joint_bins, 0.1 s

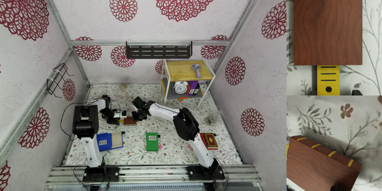R joints 47 134 107 -39 -13 34, 348 117 36, 12 42 -90, 29 -88 -38, 0. L joints 2 116 72 -50 25 92, 344 245 20, -3 -42 -91, -100 1 3, 38. Camera -122 64 880, 64 -1 -77, -2 -100 0

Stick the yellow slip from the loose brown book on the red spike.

128 128 127 128 128 128 0 128 128 128 127 128 128 102
